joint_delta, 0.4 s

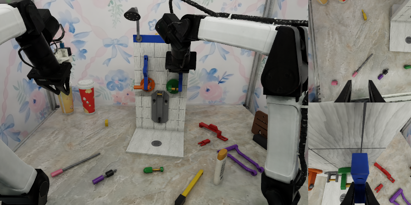R joints 40 101 108 -59 38 37, 397 -102 304, 76 -16 -63, -19 -98 2, 14. L joints -3 68 85 -79 2 3, 253 289 278, 46 -5 -89, -12 -99 0, 25. Camera -317 18 484, 92 -2 -40, -2 -100 1

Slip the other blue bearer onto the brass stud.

R506518524495493505486 L500500500500500500499
